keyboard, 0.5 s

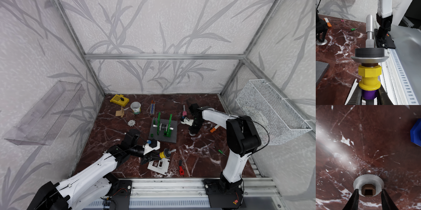R 264 774 390, 0 100 1, 59 0 81, 35. L 10 643 178, 92 37 -11, -4 -20 -98, 22. Camera 800, 0 77 64, 100 0 0

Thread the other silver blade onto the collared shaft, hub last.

R> r1 x1 L> x11
